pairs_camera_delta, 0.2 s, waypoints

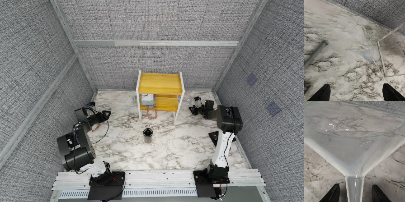R 347 54 1093, -38 -22 90, 90 -33 30, 45. L -329 93 903, 37 -26 89, 86 -27 -44, 74. Camera 882, 1 -65 -76

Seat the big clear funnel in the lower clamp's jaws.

R: rotation rx=+0.1 ry=+0.0 rz=+0.0 grip=+1 | L: position x=-28 y=+28 z=-5 rotation rx=+2.9 ry=-7.9 rz=+6.1 grip=+6
